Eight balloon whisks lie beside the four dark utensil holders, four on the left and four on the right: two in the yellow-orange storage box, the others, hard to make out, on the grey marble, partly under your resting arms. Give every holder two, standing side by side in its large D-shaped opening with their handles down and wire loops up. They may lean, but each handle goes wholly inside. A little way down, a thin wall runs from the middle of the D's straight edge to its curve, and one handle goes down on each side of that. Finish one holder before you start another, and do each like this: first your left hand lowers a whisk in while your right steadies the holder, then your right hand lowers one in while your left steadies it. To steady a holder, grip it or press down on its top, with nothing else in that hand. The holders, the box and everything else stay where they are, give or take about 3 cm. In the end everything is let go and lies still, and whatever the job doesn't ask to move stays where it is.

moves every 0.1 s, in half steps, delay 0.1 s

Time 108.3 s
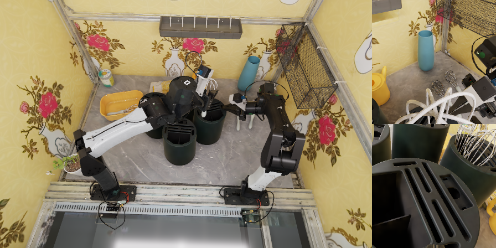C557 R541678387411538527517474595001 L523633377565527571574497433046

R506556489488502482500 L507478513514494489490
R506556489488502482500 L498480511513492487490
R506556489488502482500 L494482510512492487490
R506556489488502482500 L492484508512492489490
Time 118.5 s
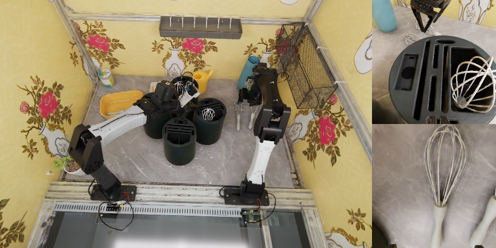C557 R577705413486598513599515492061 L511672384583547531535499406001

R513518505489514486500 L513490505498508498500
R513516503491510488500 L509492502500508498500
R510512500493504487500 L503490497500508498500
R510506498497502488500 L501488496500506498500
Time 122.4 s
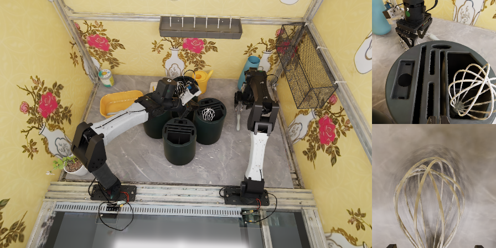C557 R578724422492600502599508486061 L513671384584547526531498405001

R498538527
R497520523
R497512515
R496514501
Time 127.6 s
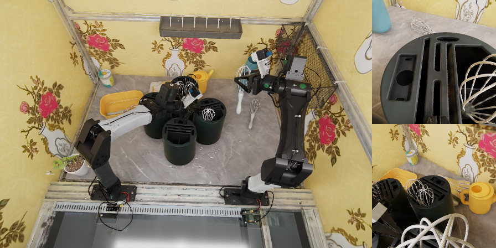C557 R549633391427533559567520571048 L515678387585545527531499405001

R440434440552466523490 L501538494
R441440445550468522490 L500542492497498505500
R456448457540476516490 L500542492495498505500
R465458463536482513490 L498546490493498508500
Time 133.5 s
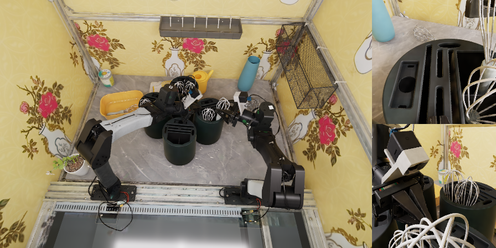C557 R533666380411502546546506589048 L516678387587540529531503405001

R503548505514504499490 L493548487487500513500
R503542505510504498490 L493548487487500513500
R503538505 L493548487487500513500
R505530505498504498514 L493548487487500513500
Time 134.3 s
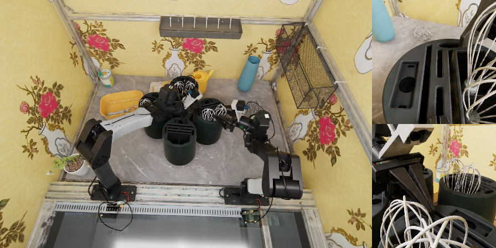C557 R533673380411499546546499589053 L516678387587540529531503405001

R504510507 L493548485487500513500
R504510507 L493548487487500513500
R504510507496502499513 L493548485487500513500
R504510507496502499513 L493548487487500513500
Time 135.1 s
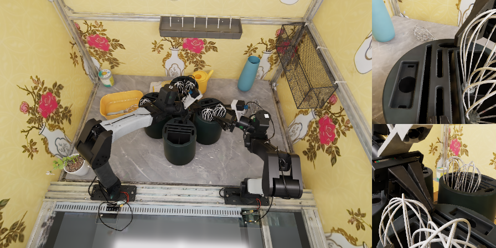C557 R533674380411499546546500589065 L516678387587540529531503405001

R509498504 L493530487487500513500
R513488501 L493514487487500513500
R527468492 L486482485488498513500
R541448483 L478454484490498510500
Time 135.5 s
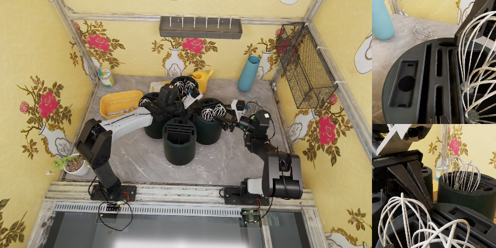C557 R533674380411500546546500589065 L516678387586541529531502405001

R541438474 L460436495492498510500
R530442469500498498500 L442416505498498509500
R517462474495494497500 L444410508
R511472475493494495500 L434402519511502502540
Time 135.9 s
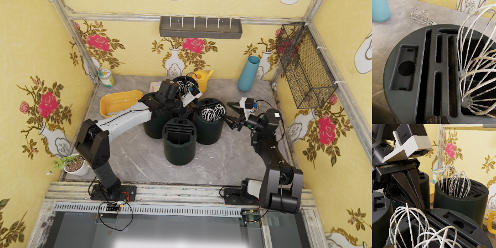C557 R540666377412500548548499588065 L512677387581553526533496406001

R507476476493496495500 L431402519513504501540
R506478472493496495500 L429404522513506503535
R502480471494496493460 L424412525513506505515
R498482474494496491460 L423424523512508508508
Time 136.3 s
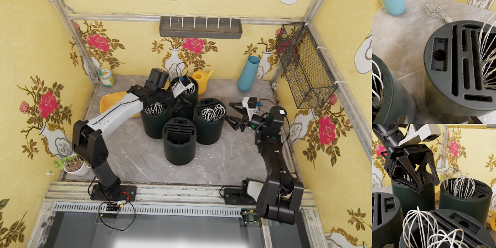C557 R541663374412503547547500588065 L502670392577557528536497407047

R494486473494498491460 L421436524510508510500
R495492477494498493479 L444456514508508508500
R491496477494498493490 L444468514506508511500
R489496478494498491500 L438470518507510513500
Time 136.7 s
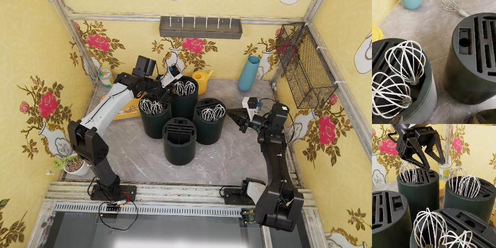C557 R540660370411508546546500589003 L488663398572562530537502407055

R485492477495498489500 L426464529509508512500
R487492478498498490500 L438462524510506508500
R483496477498498490500 L438470516508508510500
R479502480496500491500 L438476516507510513500
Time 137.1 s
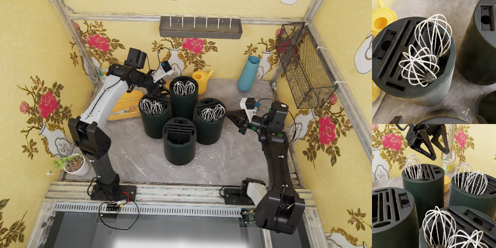C557 R539660367411512544545501589002 L477663404566568530537505407055

R474498477495498489500 L428478524508508517500
R482494483498500490500 L439480520509506512500
R480494486500500490500 L434488515507506515500
R476498485497500488500 L431494513508506517500
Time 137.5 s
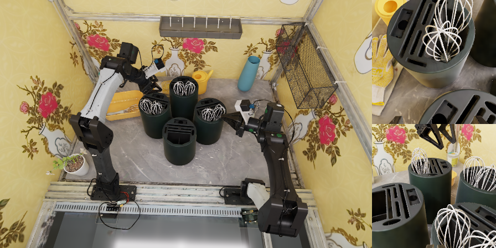C557 R535661364411518542543502590002 L467663408561574529535507407055

R471500482497498486500 L421498524509506521500
R481494488500500490500 L431496519508504517500
R481496488500502490500 L432504517508506519500
R477500487499502488500 L433510511507506521500
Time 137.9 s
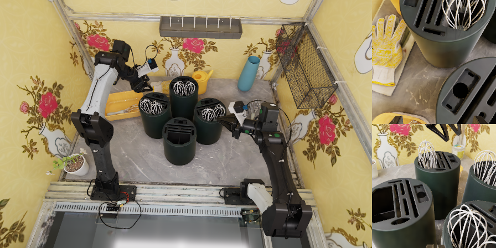C557 R531662362411523540541502591002 L457666411555579528534509406055

R468500485499500488500 L423516515507506523500
R477496491500502490500 L434508515508504519500
R480496494498504490500 L436514514508504519500
R478496495498504490500 L436520514507506521500
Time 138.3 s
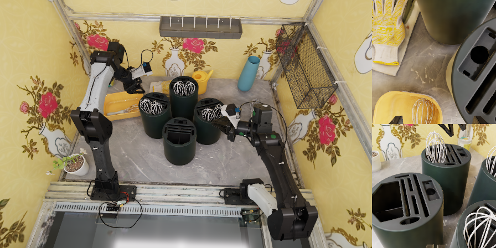C557 R525665359412530537539501592002 L446672413546585525531511406055

R471498490498502490500 L428530516505506523500
R480494494498504492500 L439528513502506520500
R481494498498506492500 L441538511500506520500
R479494496498506492500 L441542509498506521500
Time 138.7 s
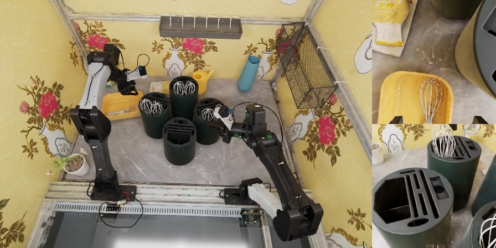C557 R521667357413535535538501593002 L438677415538589524529513405055

R472496494498502492500 L434550508499506523500
R481492498499504494500 L445536512502506518500
R482494502499504494500 L446540514500506520500
R478496503499504494500 L446542516502506520500
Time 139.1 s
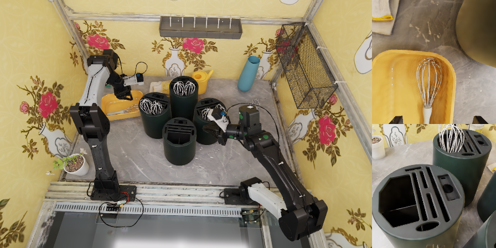C557 R516669355415540533537501593002 L429687414528594517525510404055

R471498498499502494500 L440550515499506523500
R473496500499504494500 L439552513498506521500
R479492505501506496500 L446544516500506518500
R483488508502506498500 L456534514501506516500
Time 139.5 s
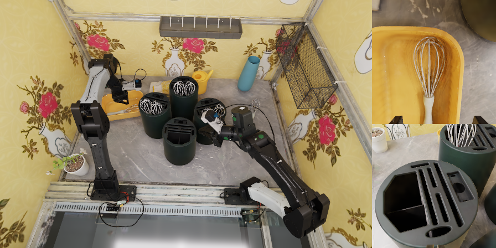C557 R512671353416545531535502594002 L422696415520597512522507403055

R486486509502506498500 L464524514503504514500
R490480510 L472514512504504509500
R490480508 L476510511504502507500
R491480506 L478508511504502507500
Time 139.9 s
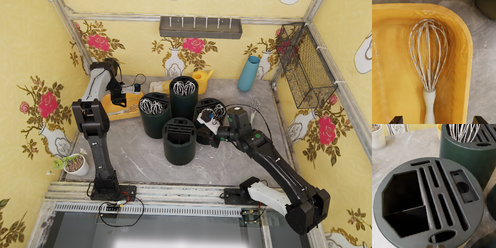C557 R510673353418548531536502593002 L417703415513599508519506402055

R491482504502502502500 L479508509504502507500
R491482506 L479508507501502506500
R491482506 L479508507
R489480506 L479508509503500505500
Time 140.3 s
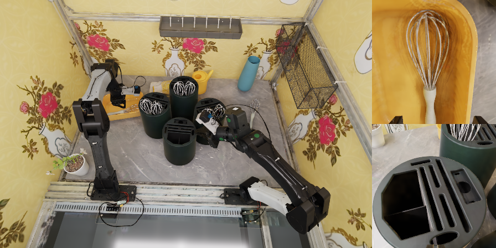C557 R509673352419549531537502593002 L415706415510599507518505402055

R491478506 L481502508
R492478508 L486498509
R493476508505500503500 L490492508
R493476508505500505500 L492492508
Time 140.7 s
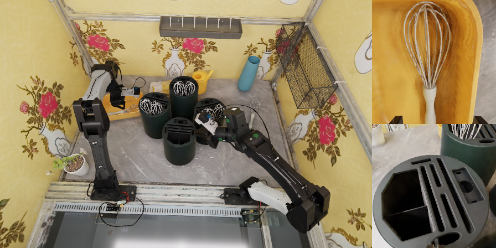C557 R509674352419550531537502593002 L414707415508600506518505402055

R495474507505500505500 L491492506
R495476505505500505500 L492490508
R495476505505500505500 L492490508
R495476505505500505500 L492490508
R495476505505500505500 L492490508
R495476505505500505500 L492490508
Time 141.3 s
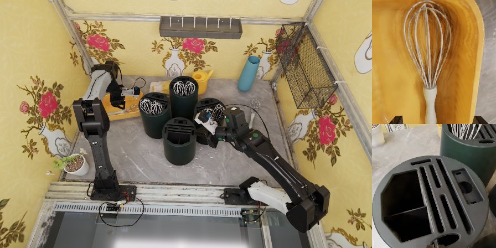C557 R508674353419550531537502593002 L414708415507600506518505402055

R495478505505500503500 L492490508
R497486503 L492490508
R498492502 L493490508
L495490505
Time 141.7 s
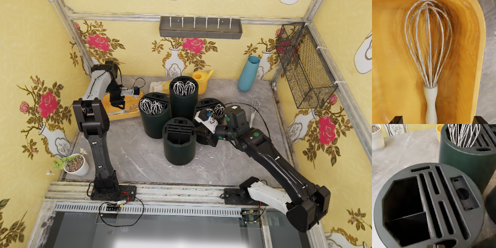C557 R508671353419549532537501593002 L414708415507600506518505402055

L495490505
L495490505
L497490505
L497490505
L497490505
L497490505
L497490505
L497490505
L497490505
L497490505
L497490505
L499490504
L501490504
L501490504
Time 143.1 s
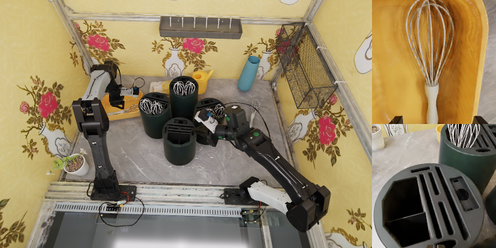C557 R508671353419549532537501593002 L413708415507599507518505402055

L501490504
L512508510498500498500
L522524516493500497500
L533550519487498497500
L540574514481498496500
L544586503483498496500
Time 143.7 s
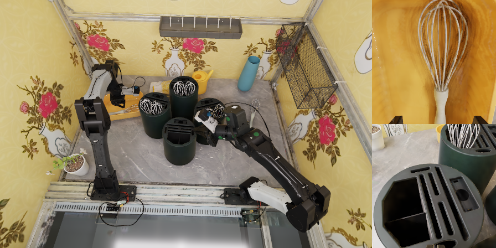C557 R508671353419548532537501593002 L413711419507600506518505402055

L539584500489498496500
L535572500495496497500
L536566504
L541558507
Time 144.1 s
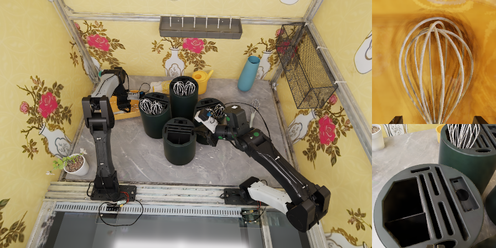C557 R508671353419548532537501593002 L418723419508600500518498402055

L544550507
L538540506
L529536502
L520536496
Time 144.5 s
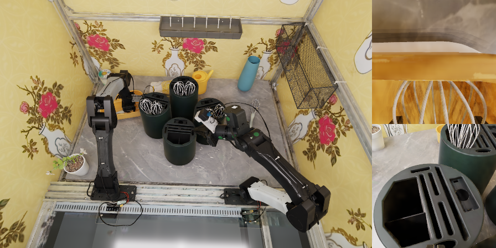C557 R508671353419548532537501593002 L422729421508600501518500402055

L515536495
L515530493497498497460
L515524495497498497460
L515522493495498497460
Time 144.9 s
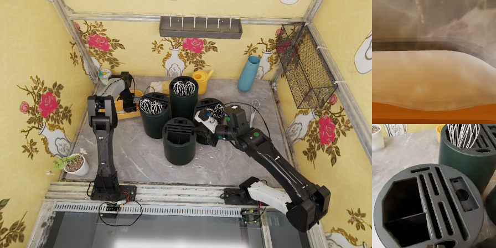C557 R508671353419548532537501593002 L422731421508600501518500402044

L514522491495498497460
L514522491495498497460
L514522491
L514498491
L514476491
L513446493498500492490
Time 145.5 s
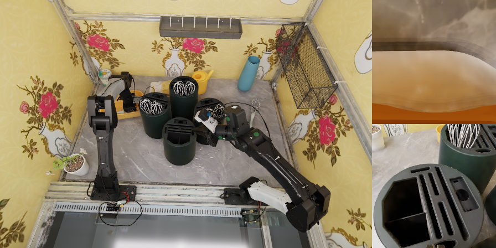C557 R508671353419548532537501593002 L422731421508600501519500402044

L513418495499500488490
L513422495501500485490
R496504501 L520412498503500485490
R494506501 L522406497505502485490
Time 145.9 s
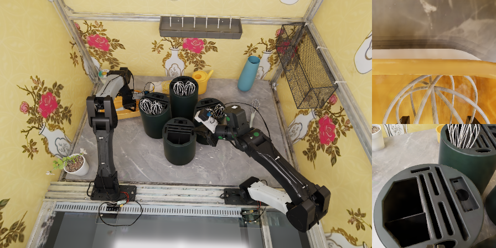C557 R508671353419548532537501593002 L424725422511599502519500402044

R492510502 L522388507509502484490
R494510501 L519412502507502486490
R494514501 L517418486506502482490
R494518501 L516426470502502481490
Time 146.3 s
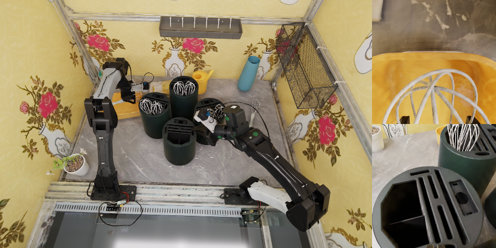C557 R507671354418548532537500593002 L426711426517598509518506402044

R494522499 L516406470507500478490
R496526499 L519382465515500476490
R496530499 L520366461521498473490
R496534499493502497500 L523364454520498471490
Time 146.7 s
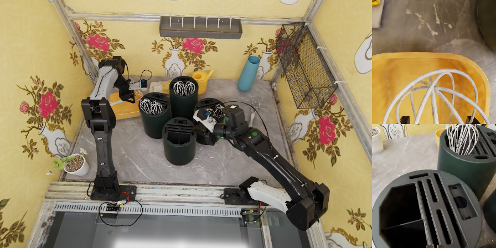C557 R506670354418547533536499593002 L427706423523597508520503402044

R495534497493502497500 L525378445516498470490
R497534497 L526394441513496468490
R497532497 L527402437509496467490
R500530498 L522420452508496472490
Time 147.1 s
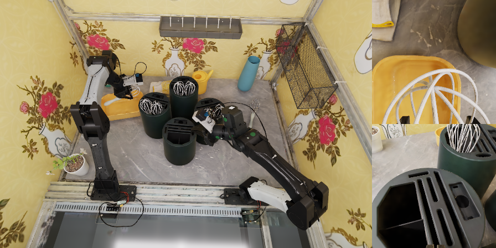C557 R505672355418547533537499593002 L430687415535592517522509403044

R499528496 L524416452510496471490
R499530496 L526418443510496469490
R499534496 L530410432509494465490
R499532496 L527416447510496471490
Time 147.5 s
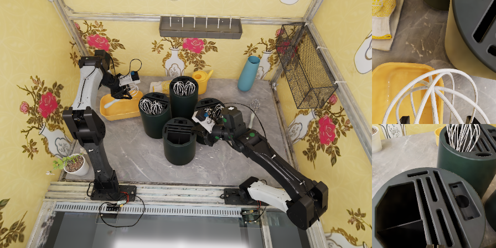C557 R505673355418547533537499593002 L431680409543588520525509404044

R499532496 L529414445512496469490
R499530496 L534418441509496467490
R501532496 L536416431508494463490
R501532496 L531422444510496469490
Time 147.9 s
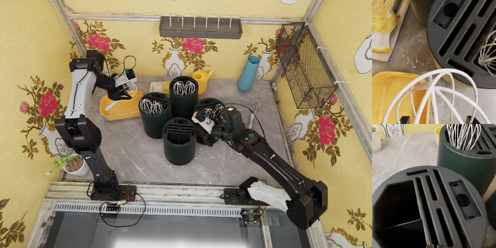C557 R505674355418547533537499593002 L434669400554581525529509405044

R501532496 L533418444511496467490
R501532496 L537418443510496463490
R501532496 L541418436508496461490
R501532496 L535426447509498467490
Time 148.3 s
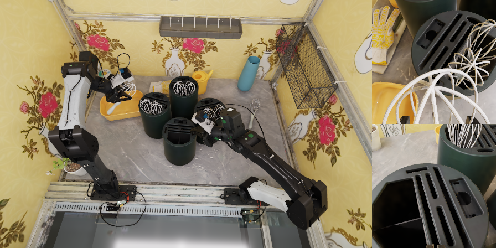C557 R505675355418547533537499593002 L438660392563572528533508406044

R501532494 L540422448511498465490
R501532494 L545422445510498463490
R501532494 L550418440509498459490
R501530496 L545426451511498467490
